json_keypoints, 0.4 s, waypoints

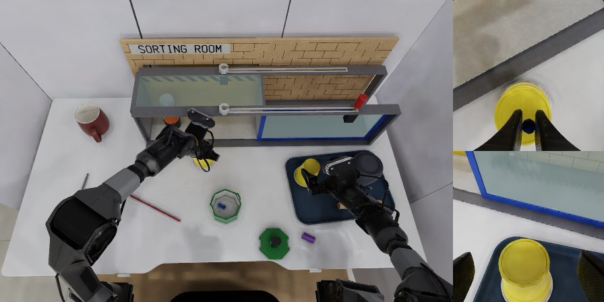R 326 -267 114, 79 30 -54, 36 -93 -1, 84. L 396 67 96, 38 -21 -90, -48 -88 0, 10. Camera 2 2 868, 45 -1 -89, 0 -100 1
{"right": {"points": [231.2, -303.5, 178.3, 307.1, -218.7, 113.9, 344.0, -315.8, 113.4]}, "left": {"points": [351.4, 92.1, 204.5, 389.1, 54.0, 96.0, 403.8, 80.6, 96.0]}}

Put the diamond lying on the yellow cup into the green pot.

{"right": {"points": [231.1, -303.7, 178.5, 306.6, -218.4, 114.0, 344.0, -315.8, 113.3]}, "left": {"points": [325.4, 76.8, 226.0, 360.4, 38.6, 117.0, 376.1, 57.9, 118.1]}}
